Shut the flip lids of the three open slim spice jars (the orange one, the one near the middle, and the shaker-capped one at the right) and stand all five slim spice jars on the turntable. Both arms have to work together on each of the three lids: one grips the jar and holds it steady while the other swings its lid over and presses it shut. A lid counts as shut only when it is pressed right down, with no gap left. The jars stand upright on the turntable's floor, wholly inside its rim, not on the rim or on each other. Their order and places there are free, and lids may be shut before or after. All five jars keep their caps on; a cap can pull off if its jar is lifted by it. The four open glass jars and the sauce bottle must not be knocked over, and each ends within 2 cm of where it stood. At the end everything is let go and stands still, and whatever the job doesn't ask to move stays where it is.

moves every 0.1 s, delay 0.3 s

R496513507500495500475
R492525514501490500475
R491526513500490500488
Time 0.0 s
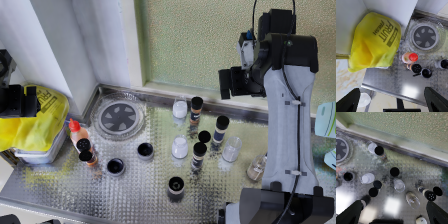C552 R546623366494588547600501510093 L410623351495588547600501508093

R487527512501487501500
R484528517502484501500
R481535518501481501500
R483525512501485501500
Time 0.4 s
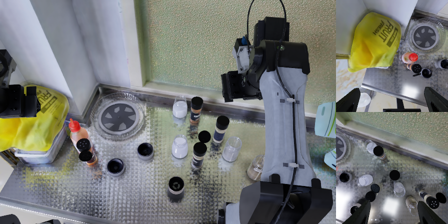C552 R546629369493589546599501513068 L410623351495588547600501508093

R483527512500484501500
R483529516501483501500
R481537519501481501500
R483530512499485501500
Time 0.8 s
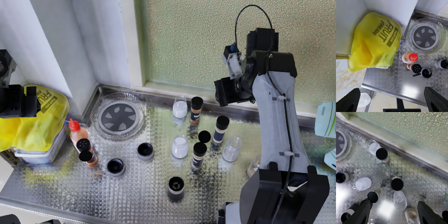C552 R543639375486587547596501527068 L410623351495588547600501508093

R482529511499484501500
R482527515502484501500
R482531516501483501500
R483530511499485501500
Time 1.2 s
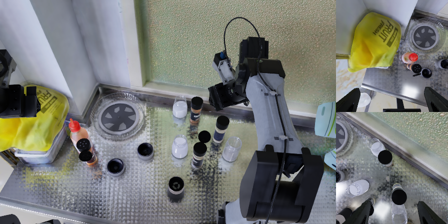C552 R540649381480587545592501539068 L410623351495588547600501508093

R484524509500486501500
R485519508501488502500
R487516506501489502500
R488514505500490502500
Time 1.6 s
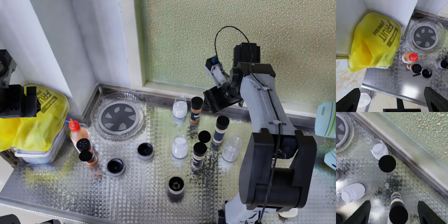C552 R537658386475587543587500550068 L410623351495588547600501508093

R488512504500491501500
R489511504500492501500
R489511504501493501500
R489511504500493502500
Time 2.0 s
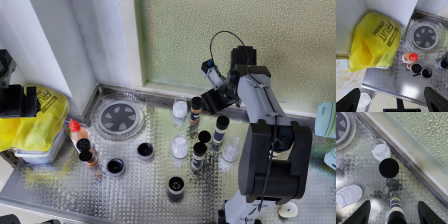C552 R535662388472586542583500556068 L410623351495588547600501508093

R489511502500493502500
R490508501500494502500
R491505500500495502500
R491504500500496501500
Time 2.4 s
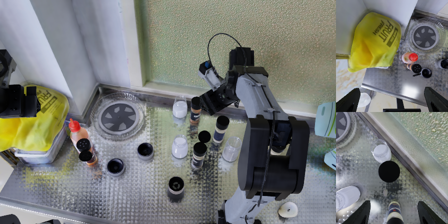C552 R534664390471586541581499559068 L410623351495588547600501508093

R491504500500496501500
R492504500500496501500
R493504500500496501500
R494504499500497501500
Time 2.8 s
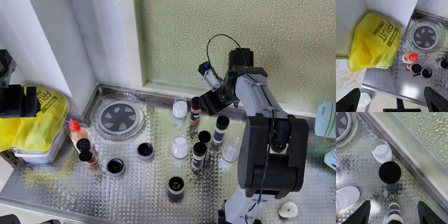C552 R534665390470586541580500560068 L410623351495588547600501508093

R495503499
R497501500
hold
hold
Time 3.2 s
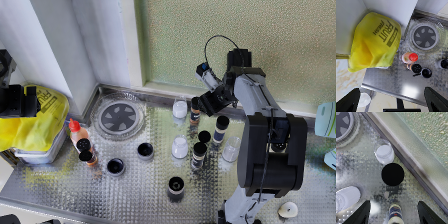C552 R532666390468586540578500562068 L410623351495588547600501508093

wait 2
R498506504
R494513508
R492525509
R491533508497501501500
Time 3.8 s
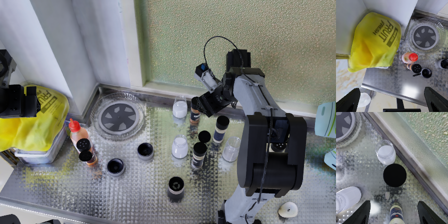C552 R532666390468586540578500563068 L410623351495588547600501508093

R493535507496502500500
R495530505497503500500
R497524504497503500500
R500516502498504499500
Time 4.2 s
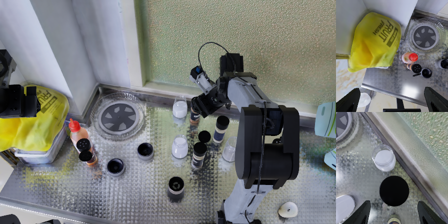C552 R528674394466585541576499565068 L410623351495588547600501508093

R500514502498504499500
R501513502498504499500
R501513502498503499500
R502513501498503499500
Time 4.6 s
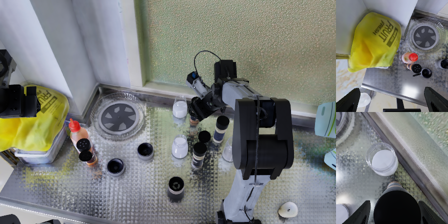C552 R526681396465585540576500565068 L410623351495588547600501508093

R502511501498503499500
R502511501498503499500
R501511501498503499500
R502510501498503498500
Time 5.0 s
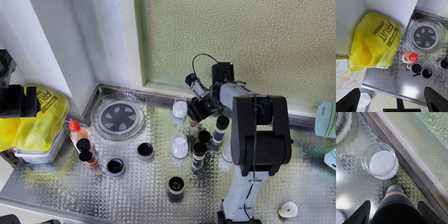C552 R525684397465585540576501565068 L410623351495588547600501508093

R503507500498503498500
R504504500499503498500
R504503500499504499500
R504503499499503499500
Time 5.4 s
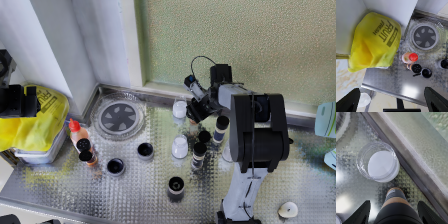C552 R524687398465585539576501565068 L410623351495588547600501508093

R504503499498503499500
R503502499499503499500
R503501500
hold
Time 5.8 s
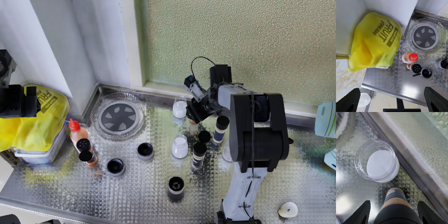C552 R524687398466585539576501565068 L410623351495588547600501508093

hold
hold
hold
R500499500500500500460
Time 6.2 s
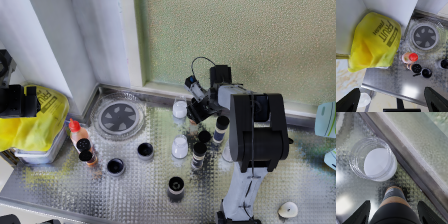C552 R525688398467586539578501563068 L410623351495588547600501508093

R500500500500499500460
R500499500500499500460
R500499500500500500463
R500499500500500500463
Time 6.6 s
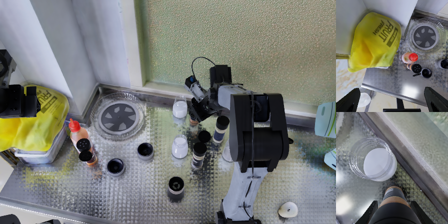C552 R525688398468586539578501563043 L410623351495588547600501508093

R500499500500500500463
R500491500
R500482500
R500473502
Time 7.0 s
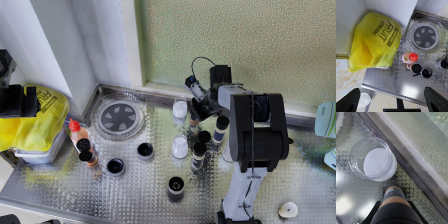C552 R525688398468586539578501563038 L410623351495588547600501508093

R500465505503500500490
R500466510506500500490
R500468513509500500490
R500473512508500500490
R500477510507500500490
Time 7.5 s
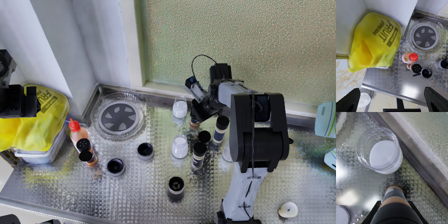C552 R525687394468589533578506562038 L410623351495588547600501508093

R500478510507500500490
R500478510507500500490
R500480509506500500490
R500487506504500500490
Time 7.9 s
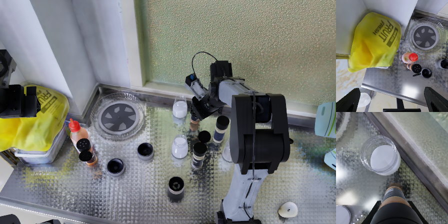C552 R525685395468588534578504562038 L410623351495588547600501508093

R500496502
hold
hold
hold
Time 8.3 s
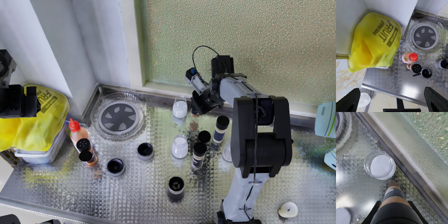C552 R525679398468586540578501563038 L410623351495588547600501508093

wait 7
R505490488500501500490
R510478477500503500490
R500466468500505500490
R488462467501507500490
R475477478499508500490
R462493488497507501490
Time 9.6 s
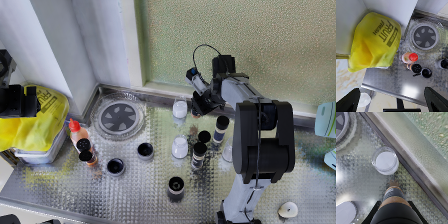C552 R526674394468586540578500562038 L410623351495588547600501508093

R460506495495508501490
R476507498496508500490
R477507504497508500490
R473508509498508499490
